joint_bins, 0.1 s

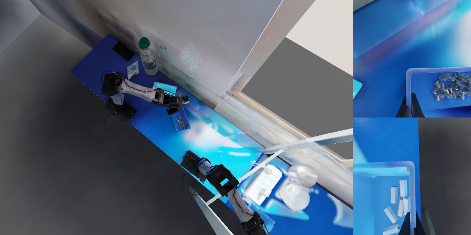R joints -107 102 75 -34 -10 -9, -91 -736 100, 5 -50 -86, -99 6 -9, 3. L joints -61 92 57 -32 -3 -29, 186 2 59, 24 -30 -92, -54 -83 13, 3. Camera -108 -222 1348, 19 14 -97, 60 -80 0

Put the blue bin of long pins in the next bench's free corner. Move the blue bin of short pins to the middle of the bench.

128 128 128 127 128 128 0 128 128 128 128 128 128 0
